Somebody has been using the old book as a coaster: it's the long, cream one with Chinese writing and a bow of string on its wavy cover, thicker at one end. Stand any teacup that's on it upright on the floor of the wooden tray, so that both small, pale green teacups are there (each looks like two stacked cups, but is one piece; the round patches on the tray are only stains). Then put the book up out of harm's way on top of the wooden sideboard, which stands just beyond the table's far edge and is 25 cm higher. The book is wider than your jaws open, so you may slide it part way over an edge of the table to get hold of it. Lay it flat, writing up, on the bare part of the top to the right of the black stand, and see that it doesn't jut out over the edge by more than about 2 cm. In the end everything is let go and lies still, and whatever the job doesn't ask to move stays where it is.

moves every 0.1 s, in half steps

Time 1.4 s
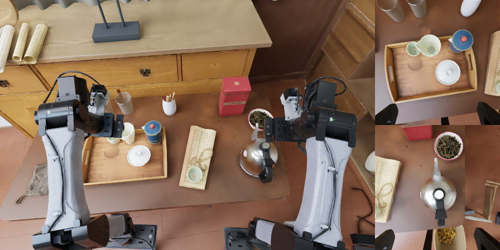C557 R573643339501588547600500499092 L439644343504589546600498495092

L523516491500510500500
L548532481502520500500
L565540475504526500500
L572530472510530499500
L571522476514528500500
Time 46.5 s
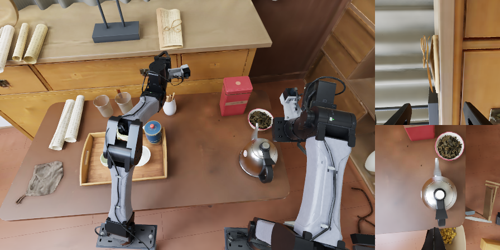C557 R573643339500588547600500500000 L477656440508506599499600495064

L501414401488500479506
L498410395484500478512
L498426395478500477512
L501456401474502479506
L506486424475502485500
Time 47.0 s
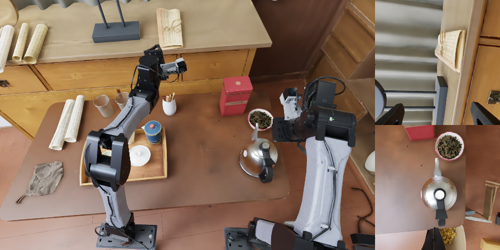C557 R573643339500588547600500500000 L474638425508510599512599489078

L508502432475504487511
L509508437475504489511
L509502437477506489506
L509488439483504490500
L510482443487504490500
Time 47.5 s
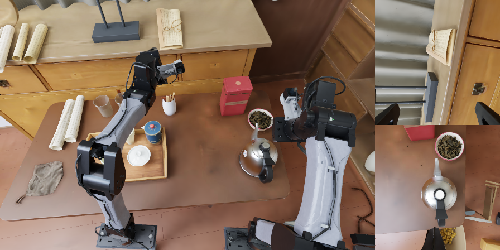C557 R573643339500588547600500500000 L473638418509520598517596478088

L510486449489504493500
L509492453489504495500
L509492455491504495500
L509490453491504495500
L509486453492504495500
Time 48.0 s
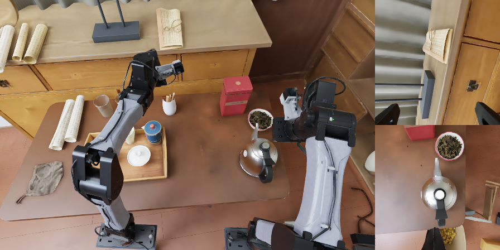C557 R573643339500588547600500500000 L473637414510525596520594474088

L509486459494504495500
L510490465496504498500
L512494469496504498500
L511496471
L511496471
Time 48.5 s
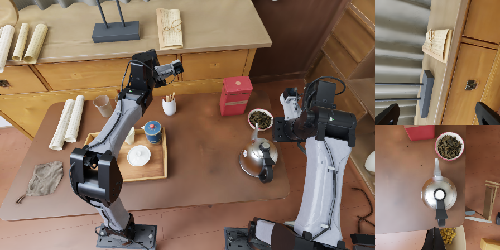C557 R573643339500588547600500500000 L472636412510526596521594473088

L509494471
L511492477
L510490485
L507496493
L502506498
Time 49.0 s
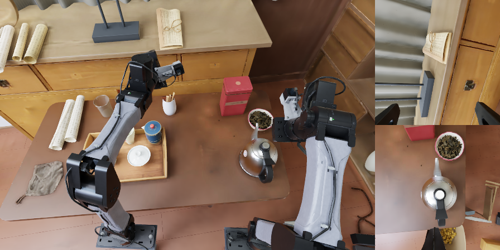C557 R573643339500588547600500500000 L474635409512526596522594472088

L500508500
L500504502
hold
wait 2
R500500500500500500540
R500500500500500500540
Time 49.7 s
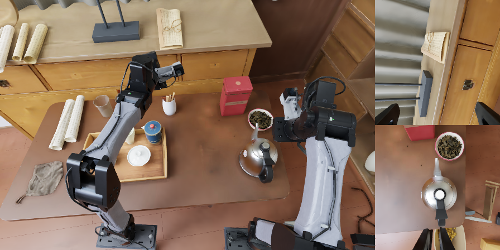C557 R573643339500588547600500500025 L474635409512527596521593471088

R500500500500500500540
R500500500500500500540
R500500500500500500540
R500500500500500500528
R500500500500500500512
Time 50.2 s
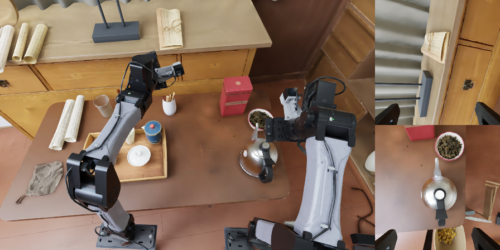C557 R573643339500588547600500500088 L474635409512527596521593471088

R500500500500500500505
hold
hold
hold
hold
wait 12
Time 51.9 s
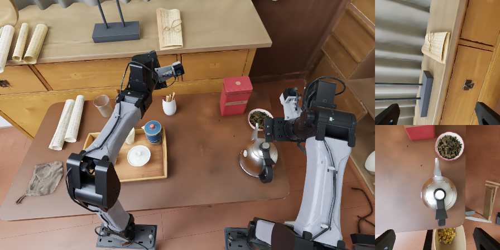C557 R573643339500588547600500500090 L474635409512526596521593472088

hold
hold
hold
hold
hold
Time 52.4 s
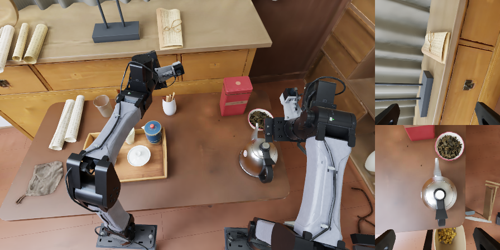C557 R573643339500588547600500500090 L474635409512526596521593472088

done
